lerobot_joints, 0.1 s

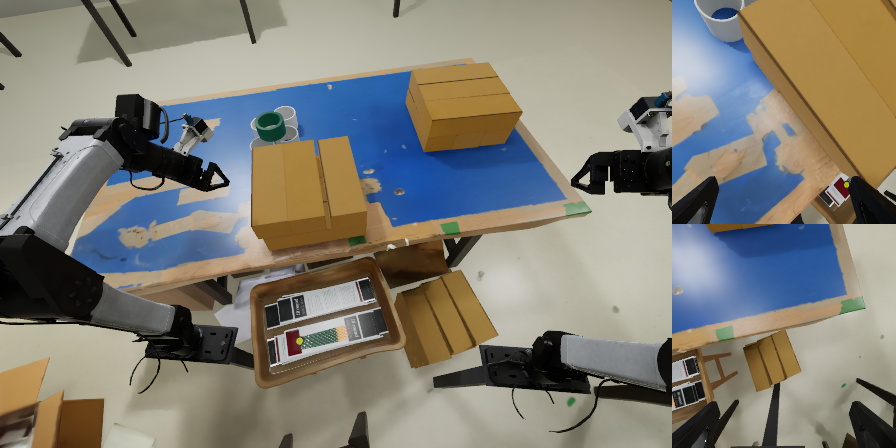R joints -12 76 98 -83 -5 -11, 279 -441 312, 49 -1 -87, 0 -100 1, 94. L joints 5 86 82 -62 20 22, 349 367 216, 41 -31 -86, -40 -90 14, 94. Camera -82 1 720, 52 8 -85, 7 -100 -5
{"right_j1.pos": -11.8, "right_j2.pos": 76.5, "right_j3.pos": 98.2, "right_j4.pos": -82.7, "right_j5.pos": -5.2, "right_j6.pos": -10.9, "right_grip.pos": 100, "left_j1.pos": 4.5, "left_j2.pos": 85.9, "left_j3.pos": 82.1, "left_j4.pos": -62.2, "left_j5.pos": 20.4, "left_j6.pos": 21.8, "left_grip.pos": 99}

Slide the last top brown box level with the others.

{"right_j1.pos": -11.8, "right_j2.pos": 76.5, "right_j3.pos": 98.2, "right_j4.pos": -82.7, "right_j5.pos": -5.2, "right_j6.pos": -10.9, "right_grip.pos": 100, "left_j1.pos": 6.9, "left_j2.pos": 89.3, "left_j3.pos": 81.3, "left_j4.pos": -59.6, "left_j5.pos": 29.0, "left_j6.pos": 39.1, "left_grip.pos": 100}
